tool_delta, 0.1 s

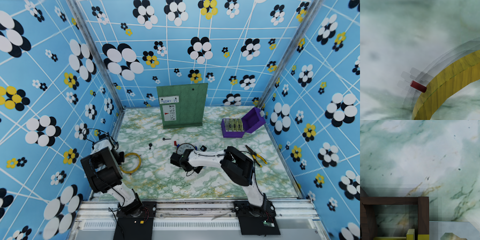R 99 868 378, 38 81 45, 76 0 -65, 15. L -387 862 365, -1 100 0, 97 1 26, 9. Camera 893, -1 77 64, 100 2 0

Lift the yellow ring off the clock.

R500500500500500500485 L495500511499499501491
